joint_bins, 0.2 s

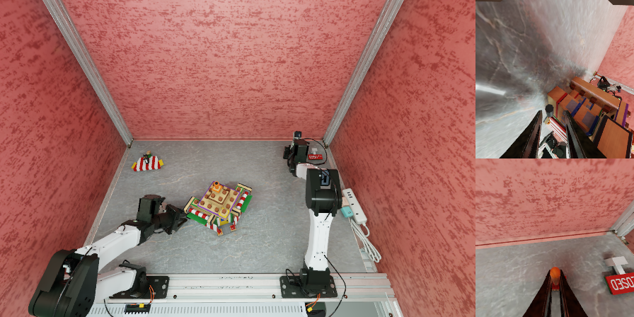R joints -2 131 85 22 3 2, 625 -337 76, 91 -9 -41, -11 -99 -1, 10. L joints -11 69 20 -2 30 -77, 252 171 49, 46 -59 -66, 62 -32 71, 33. Camera -122 -36 893, 63 -1 -77, -1 -100 1

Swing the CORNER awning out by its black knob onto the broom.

128 128 128 128 128 128 0 125 134 128 135 126 125 89
